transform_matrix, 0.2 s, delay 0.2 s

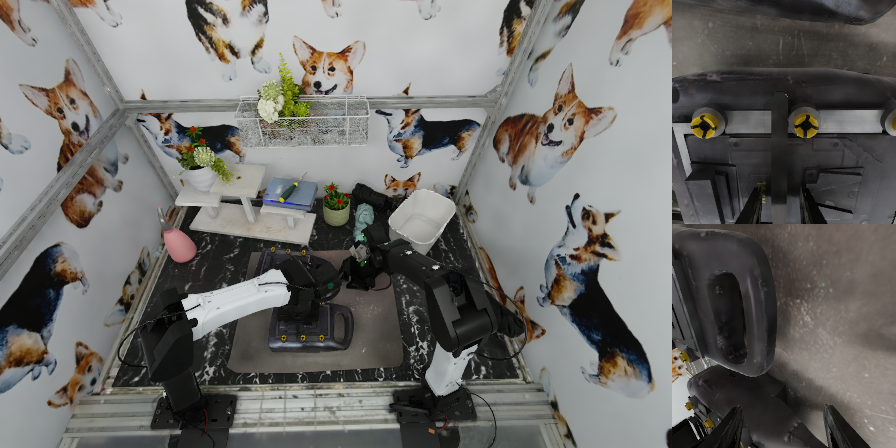R 319 -82 80, 5 66 -75, -8 -75 -66, 52. L 199 43 101, 11 11 -99, -2 -99 -12, 24. Camera -127 -58 880, 65 -1 -76, -2 -100 -1
right matrix: 0.996 -0.077 0.049 0.319 -0.090 -0.749 0.656 -0.082 -0.014 -0.658 -0.753 0.080; gripper: 0.052
left matrix: 0.993 -0.023 0.112 0.199 -0.035 -0.993 0.112 0.043 0.109 -0.115 -0.987 0.101; gripper: 0.024

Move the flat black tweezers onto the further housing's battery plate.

right matrix: 0.996 -0.077 0.048 0.319 -0.090 -0.750 0.655 -0.082 -0.015 -0.657 -0.754 0.080
left matrix: 0.994 -0.023 0.109 0.199 -0.036 -0.993 0.116 0.043 0.106 -0.120 -0.987 0.099; gripper: 0.020
